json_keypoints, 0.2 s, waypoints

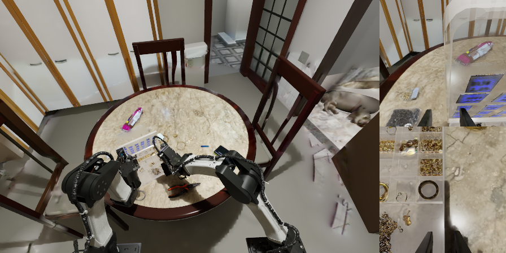R 378 111 20, 55 31 -78, 49 -87 0, 23. L 390 333 99, 87 49 -9, 49 -87 -4, 29. Camera -96 6 799, 69 -1 -72, -4 -100 -2
{"right": {"points": [312.5, 73.8, 113.5, 367.4, 129.7, 20.1, 388.6, 92.0, 19.9]}, "left": {"points": [285.7, 273.8, 110.1, 401.6, 311.3, 97.9, 377.6, 354.1, 99.8]}}

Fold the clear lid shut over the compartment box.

{"right": {"points": [302.6, 35.3, 169.9, 355.6, 90.6, 74.8, 377.5, 52.0, 75.0]}, "left": {"points": [238.4, 272.0, 132.8, 354.9, 284.8, 96.9, 340.2, 332.1, 100.5]}}
